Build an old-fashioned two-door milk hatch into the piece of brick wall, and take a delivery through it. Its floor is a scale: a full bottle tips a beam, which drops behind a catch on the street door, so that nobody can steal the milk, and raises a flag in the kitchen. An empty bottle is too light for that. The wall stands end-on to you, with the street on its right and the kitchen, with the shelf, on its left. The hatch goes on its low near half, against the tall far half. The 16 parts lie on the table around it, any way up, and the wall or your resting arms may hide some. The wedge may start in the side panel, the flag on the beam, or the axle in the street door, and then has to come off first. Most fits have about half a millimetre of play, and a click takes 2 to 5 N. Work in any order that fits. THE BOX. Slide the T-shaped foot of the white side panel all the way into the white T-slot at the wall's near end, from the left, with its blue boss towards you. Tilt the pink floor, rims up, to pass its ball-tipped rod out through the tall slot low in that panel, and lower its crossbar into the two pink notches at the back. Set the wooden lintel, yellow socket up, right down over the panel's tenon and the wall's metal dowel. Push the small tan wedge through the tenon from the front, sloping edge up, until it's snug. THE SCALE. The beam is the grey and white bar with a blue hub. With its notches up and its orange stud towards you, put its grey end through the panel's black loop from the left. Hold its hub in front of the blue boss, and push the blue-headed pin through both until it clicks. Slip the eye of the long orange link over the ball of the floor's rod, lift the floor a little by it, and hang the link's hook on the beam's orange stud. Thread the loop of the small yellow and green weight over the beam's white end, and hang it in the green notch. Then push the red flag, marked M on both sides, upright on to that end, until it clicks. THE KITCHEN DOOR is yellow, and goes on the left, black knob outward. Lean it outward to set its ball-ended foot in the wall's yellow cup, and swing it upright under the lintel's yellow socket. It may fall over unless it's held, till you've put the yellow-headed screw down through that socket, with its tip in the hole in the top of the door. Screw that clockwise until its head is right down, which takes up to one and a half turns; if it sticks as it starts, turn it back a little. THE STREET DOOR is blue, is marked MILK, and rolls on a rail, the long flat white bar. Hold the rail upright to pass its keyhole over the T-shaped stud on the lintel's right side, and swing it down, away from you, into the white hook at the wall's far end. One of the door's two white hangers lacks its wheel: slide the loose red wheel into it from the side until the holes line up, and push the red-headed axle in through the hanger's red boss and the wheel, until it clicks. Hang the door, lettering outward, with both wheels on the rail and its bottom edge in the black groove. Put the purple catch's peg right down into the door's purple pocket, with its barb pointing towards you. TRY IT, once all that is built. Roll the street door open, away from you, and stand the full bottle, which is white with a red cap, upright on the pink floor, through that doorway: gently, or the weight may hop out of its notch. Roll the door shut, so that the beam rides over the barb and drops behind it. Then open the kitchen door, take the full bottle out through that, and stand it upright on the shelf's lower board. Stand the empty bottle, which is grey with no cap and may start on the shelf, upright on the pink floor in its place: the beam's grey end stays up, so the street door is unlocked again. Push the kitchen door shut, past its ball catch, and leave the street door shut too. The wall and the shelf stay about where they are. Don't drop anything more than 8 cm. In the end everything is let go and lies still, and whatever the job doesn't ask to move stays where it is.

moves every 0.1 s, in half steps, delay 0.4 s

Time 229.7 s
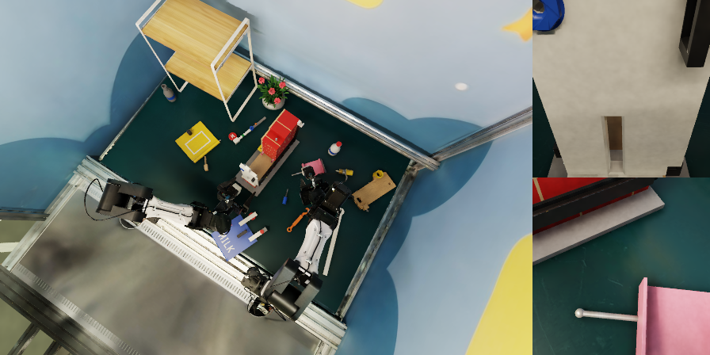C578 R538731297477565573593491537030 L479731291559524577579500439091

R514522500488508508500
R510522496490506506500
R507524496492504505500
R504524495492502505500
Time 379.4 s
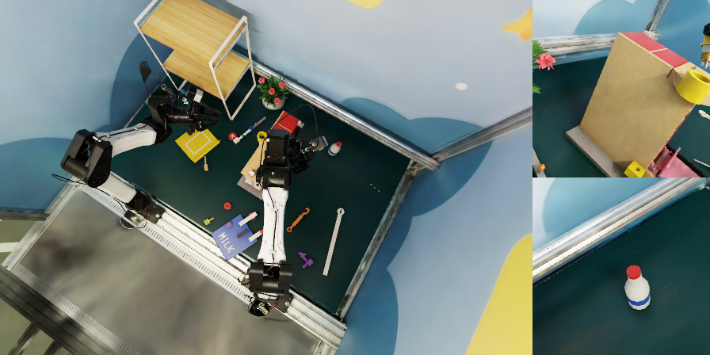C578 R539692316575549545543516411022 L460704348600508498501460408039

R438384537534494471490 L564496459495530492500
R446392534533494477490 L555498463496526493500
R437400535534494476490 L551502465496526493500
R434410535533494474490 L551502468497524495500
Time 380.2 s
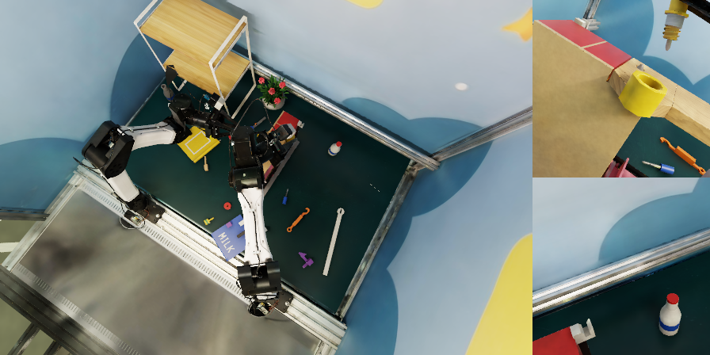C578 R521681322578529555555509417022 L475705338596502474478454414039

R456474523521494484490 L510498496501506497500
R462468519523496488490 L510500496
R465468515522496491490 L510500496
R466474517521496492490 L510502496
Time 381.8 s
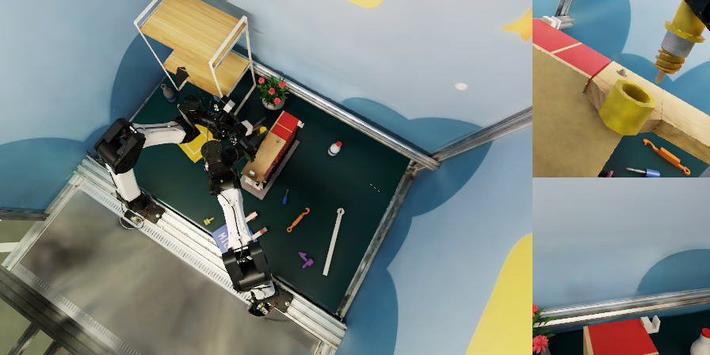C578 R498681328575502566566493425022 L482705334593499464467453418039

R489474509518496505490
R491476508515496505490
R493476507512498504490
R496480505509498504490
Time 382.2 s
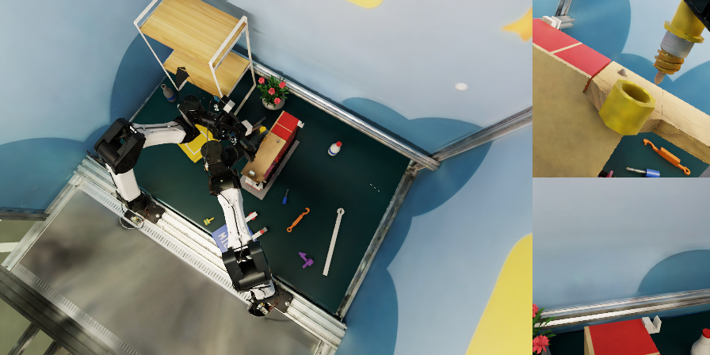C578 R498681328575502566566493425022 L482705334593499464467453418039

R498486504
hold
hold
hold
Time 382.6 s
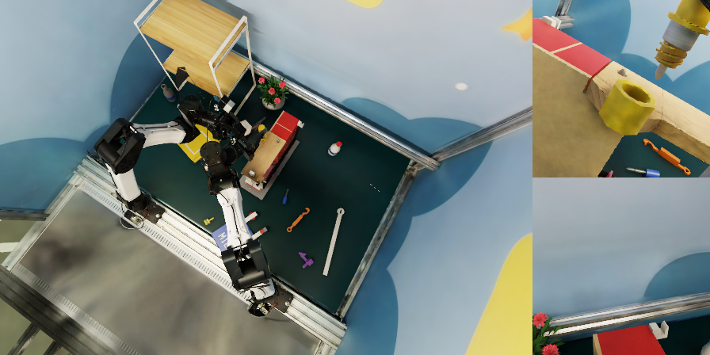C578 R497680329575500566566498425022 L482705334593499464467453418039

R501508502502500499490
R504512502505500497490
R504516502
R506526501
R506532501
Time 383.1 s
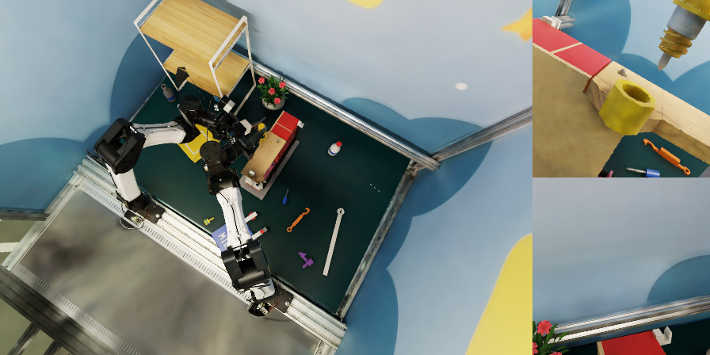C578 R497678329575498566566502425022 L482705334593499464467453418039

R507536500
R506538498495502496490
R506536498495502496490
R506536498495502496490
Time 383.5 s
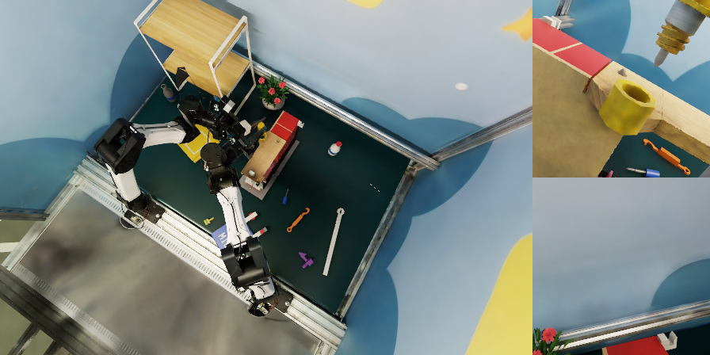C578 R497678330575495566567504426022 L482705334593499464467453418039

R508536497495502496490
R508538497493502497490
R508540497492504495490
R508538497492504495490
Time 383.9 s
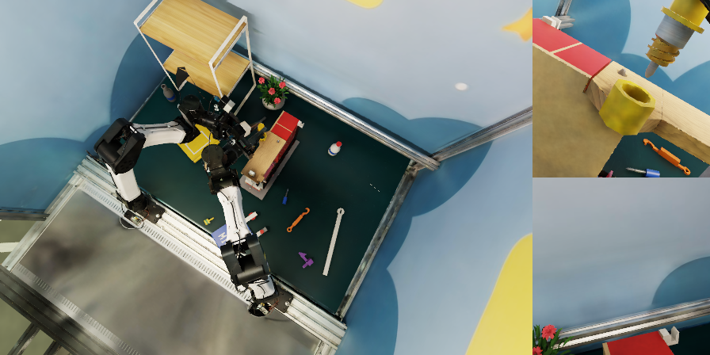C578 R497680330574494566567504426022 L482705334593499464467453418039

R508534497492502495490
R508528495493502497490
R508522495494502499490
R508520495494502499490
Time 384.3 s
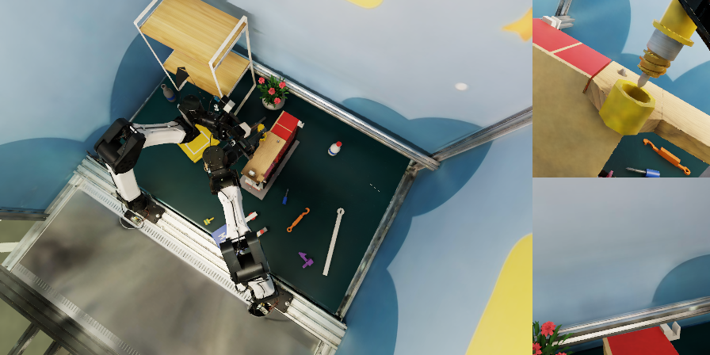C578 R497682331574494566567504426022 L482705334593499464467453418039

R508520495494502499490
R508520495494502499490
R508516495
R505508497
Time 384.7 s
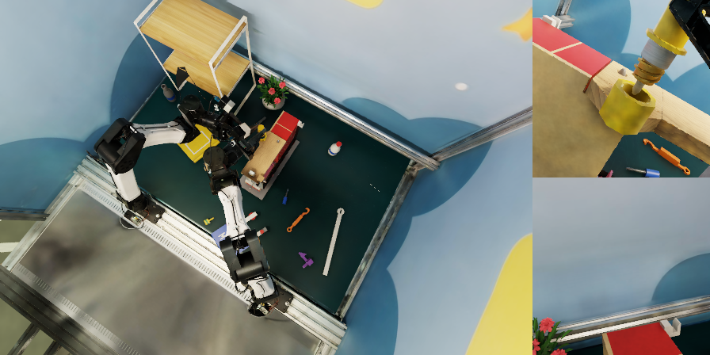C578 R497684331574494566567503426022 L482705334593499464467453418039

R503504498
hold
hold
hold
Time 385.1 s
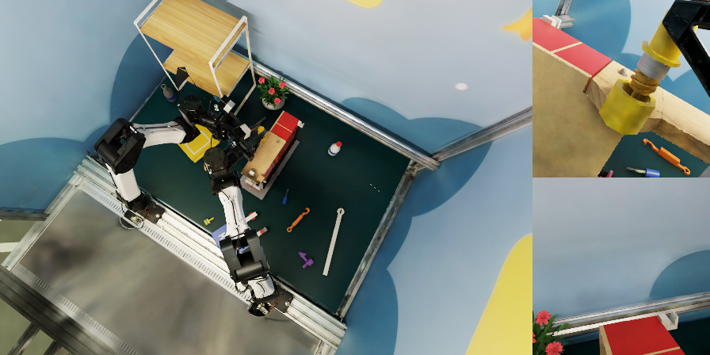C578 R497686330574495567567501426022 L482705334593499464467453418039

hold
hold
R503500501
R503502501
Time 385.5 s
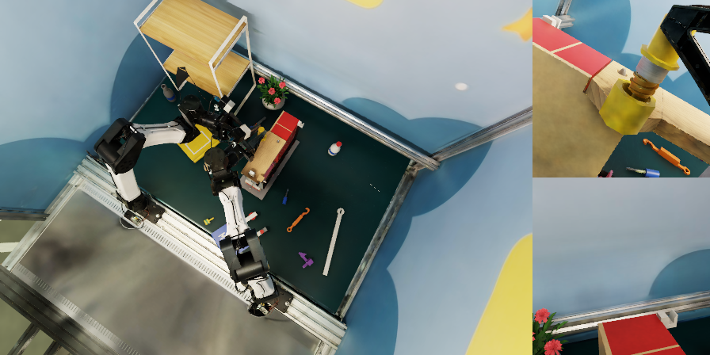C578 R497687330574495567567501426022 L482705334593499464467453418039

R500502500
R498504497
R496502498
R494502499
R498502501
R499502503
R504502502
R508502505
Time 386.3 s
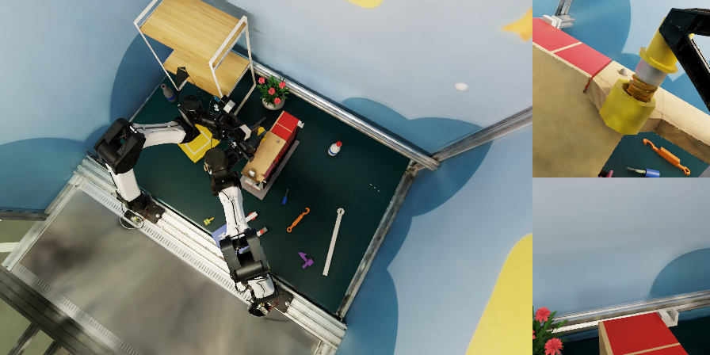C578 R497687330574495567567500426021 L482705334593499464467453418039

R509502504
R506504501
R504504500500502500490
R505504497
R501504497
R496504498
R496504498
R496506498
R499504498
R498506501
R502506503
R505506504
R507510503
R505514504
R502520503
R501526502
R501530502
R501530502
R501530502
R499530503493502497490
R499530503493502497490
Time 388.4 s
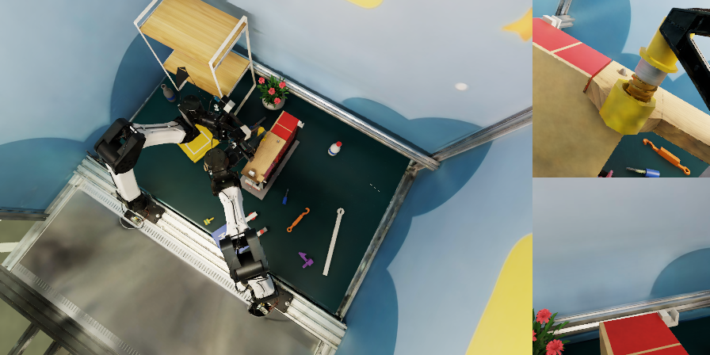C578 R497687330574495567567502426021 L482705334593499464467453418039

R500530504492502495490
R502530503492502495490
R501528502491502496490
R500516500493502497490
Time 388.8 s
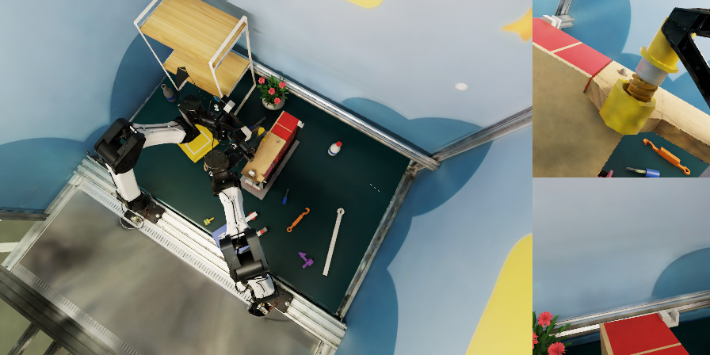C578 R497687330574494567567504426021 L482705334593499464467453418039

R502494499
R503494498
R503494498
R502494499
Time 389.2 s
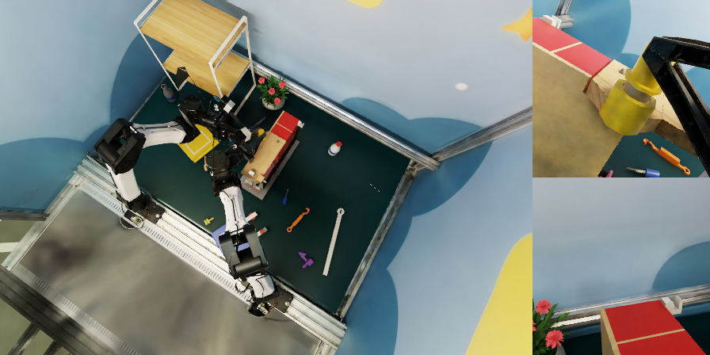C578 R497691330574495567567502426021 L482705334593499464467453418039

R502494499
R500500500500500500490
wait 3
R502500499500500500506
hold
R502502499500500500514
R502502499500500500511
R500500500501500502507
hold
hold
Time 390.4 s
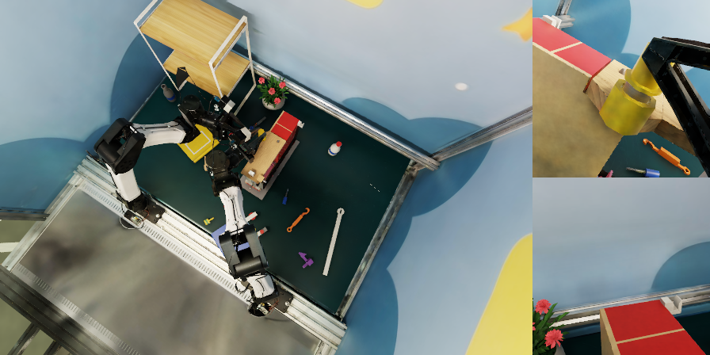C578 R497691330574495567567501426023 L482705334593499464467453418039

R498496501
R498496501
R498496501
R498496501
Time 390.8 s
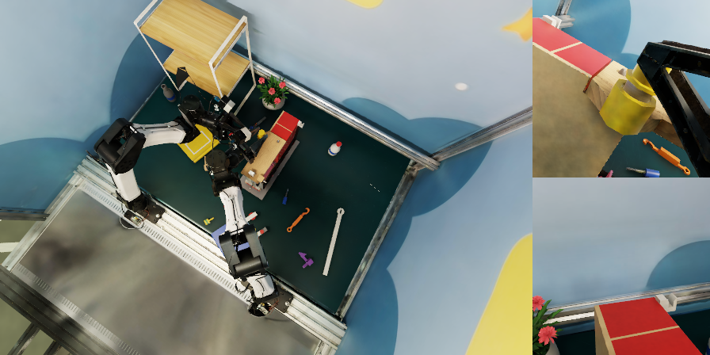C578 R497692330575495566566499425033 L482705334593499464467453418039

R498496501
hold
hold
hold
hold
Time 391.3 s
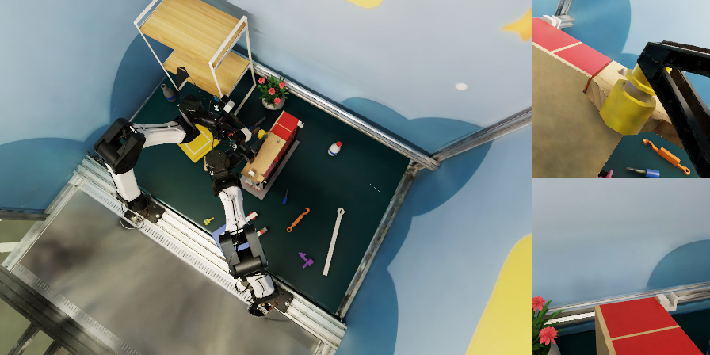C578 R497692330575495566566500425033 L482705334593499464467453418039

R479498478502502499500 L483520504502494511500
R460498456500504500500 L468538509505486518500
R466498458 L468534509504488517500
R451474456498500497500 L452524507509484518500
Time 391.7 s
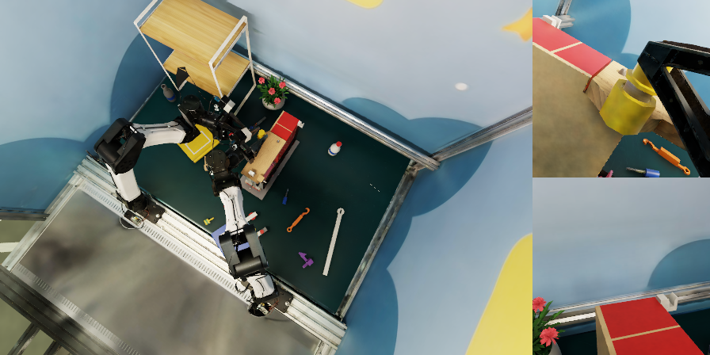C578 R497692330575495566566501425033 L482705334593499464467453418039

R445462454496498498500 L438516511515480519500
R452456457496498498500 L436514507515480519500
R460448459494484499500 L425516509515476524500
R475452464492474498500 L417526510515474528500
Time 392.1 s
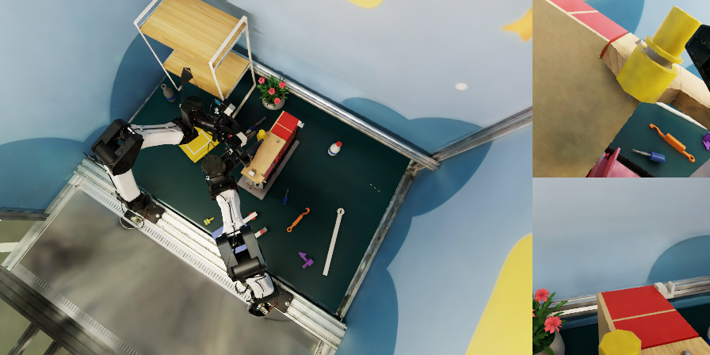C578 R493693326575495566566500425033 L480711334594506466474449418039

R486466474491472496500 L422528507513476527500
R490468480489464498500 L417528508515474528500
R492474484488456496500 L413530508517474530500
R493482485488462496500 L422530504512478526500
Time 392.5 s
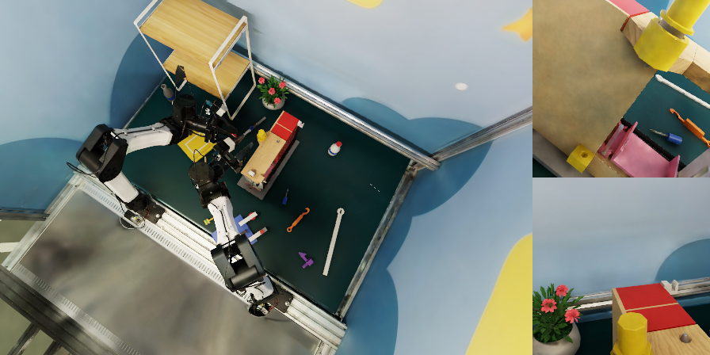C578 R485689321571496570570500429033 L471713335596517476488451414039

R496474483490458499500 L417528508513476527500
R498474482490454499500 L414530507514474529500
R499484484489460498500 L423528502512478526500
R500482481489458498500 L418526505513478527500
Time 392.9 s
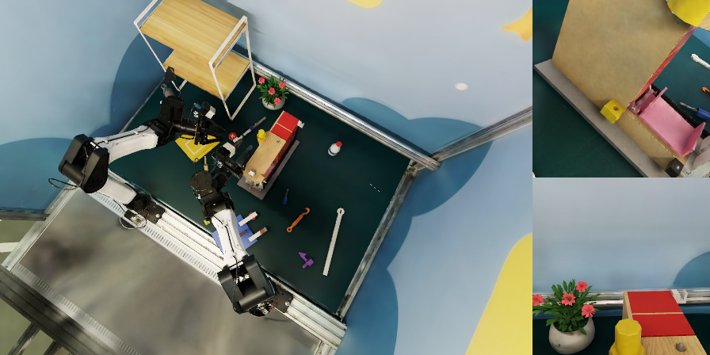C578 R484684316558498581581497442033 L459716337594531490505456411039

R496486479489454498500 L413530505515476531500
R497496481489460498500 L421530503512478526500
R503494475492456498495 L416530501513476527500
R503496472493450497495 L412532504512476530500
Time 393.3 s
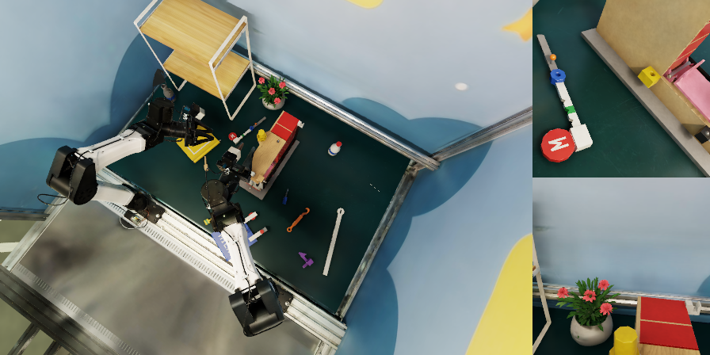C578 R486679313542501591590496458033 L448719338590543503521462410039

R504504473493456497500 L422528504510478527500
R513510468497454495494 L418528505514478529500
R519522467498450494494 L412532504513476532500
R516526469497456492500 L422530500510478527500
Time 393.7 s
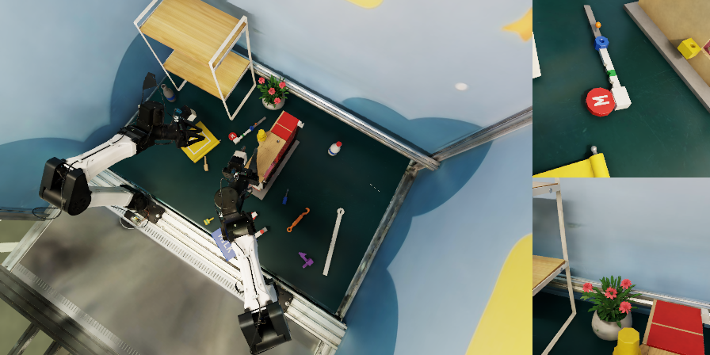C578 R488677309525504597597496476030 L437723340583553516536470412039

R520522468500458493493 L420528501512478526500
R516516469505456492493 L418528502512476526500
R510516470505460492500 L427524501509480522500
R520520468505462492493 L433520500508482521500
